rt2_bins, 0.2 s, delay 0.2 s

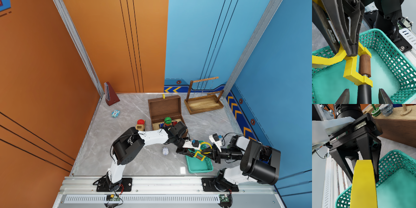R 148 -213 115, 18 94 -30, 77 -32 -55, 10. L 152 -156 90, -40 -73 -55, -89 45 4, 36. Camera -127 59 879, 65 1 -76, 0 -100 -1

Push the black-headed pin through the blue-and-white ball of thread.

0 128 128 128 128 128 128 255 128 128 128 128 128 127 156
